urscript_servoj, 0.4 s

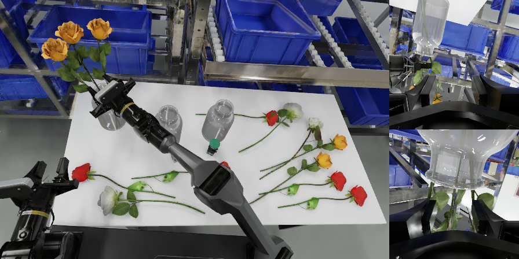R joints 51 145 -126 0 -10 -8, 453 262 232, 63 77 -5, -77 62 -17, 47. L joints 4 11 -9 6 17 -19, 189 324 211, 96 13 -24, -18 96 -22, 47. Camera -2 15 845, 48 -9 -88, 5 -99 13
servoj([0.8926, 2.5339, -2.2048, -0.0071, -0.1772, -0.1338]) # right
rq_move(115) # right
servoj([0.0633, 0.1979, -0.1516, 0.1130, 0.3027, -0.3397]) # left
rq_move(114) # left

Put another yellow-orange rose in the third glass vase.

servoj([0.8925, 2.5057, -2.1457, -0.0232, -0.2110, -0.1209]) # right
rq_move(113) # right
rq_move(111) # left
